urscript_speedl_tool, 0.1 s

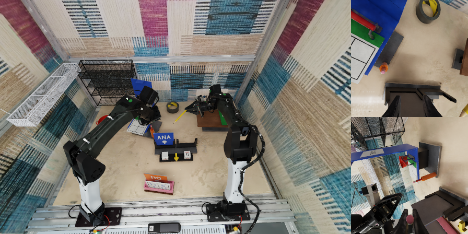R 62 568 545, -92 37 14, 34 92 -21, 8. L -113 567 473, 21 87 44, 91 -34 23, 31. Camera 784, -1 76 65, 100 1 0

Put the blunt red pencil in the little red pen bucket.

speedl(in_tool([-0.034, -0.044, 0.029, -0.07, -0.12, -1.59]), a=5) # right
rq_move(255) # right
speedl(in_tool([-0.047, -0.076, 0.120, 0.30, 0.17, 0.45]), a=5) # left
rq_move(171) # left
